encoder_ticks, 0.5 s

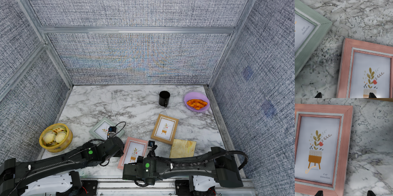R joints 86 83 58 -59 31 95, 103 -53 116, 53 6 -85, -14 -98 -15, 49. L joints -62 65 39 -33 -22 -53, 186 96 112, 57 -24 -79, -11 -97 21, 48. Camera -121 -59 890, 64 0 -77, 0 -100 0
3032,2993,2704,1380,2404,3130,49,1347,2785,2491,1670,1795,1449,48

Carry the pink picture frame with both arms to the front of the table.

done
